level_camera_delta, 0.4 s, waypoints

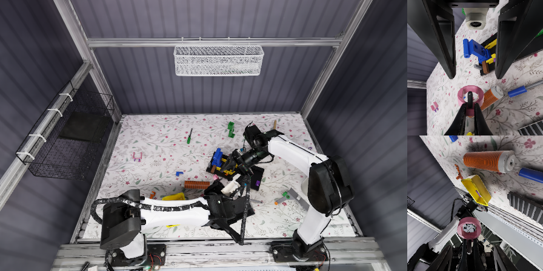R 93 706 376, -79 51 -33, 61 69 -39, 52. L 53 711 339, -2 48 88, 60 71 -37, 11. Camera 872, 0 78 63, 100 0 0

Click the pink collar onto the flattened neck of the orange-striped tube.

R504492506506501500499 L501501502502499500489
